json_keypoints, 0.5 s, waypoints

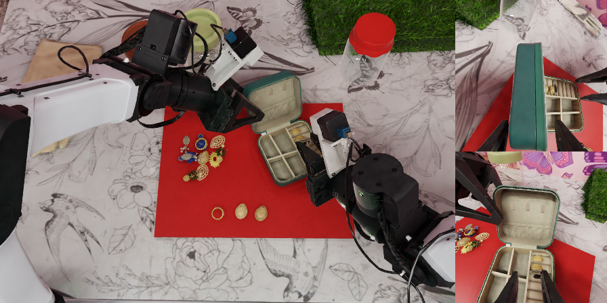R 281 -85 76, 79 48 -38, 51 -86 -1, 26. L 346 8 84, 11 -78 -61, -85 -40 36, 49. Camera -1 4 720, 39 6 -92, 2 -100 -6
{"right": {"points": [185.9, -142.4, 122.3, 269.0, -65.3, 76.7, 292.5, -104.5, 76.2]}, "left": {"points": [332.6, 102.3, 157.5, 316.3, -5.5, 96.6, 374.9, 21.8, 71.8]}}

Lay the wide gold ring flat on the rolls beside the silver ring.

{"right": {"points": [174.6, -121.9, 135.0, 259.0, -49.0, 83.7, 282.1, -95.5, 81.8]}, "left": {"points": [322.3, 124.9, 180.1, 305.3, 17.1, 119.1, 364.5, 45.0, 93.6]}}
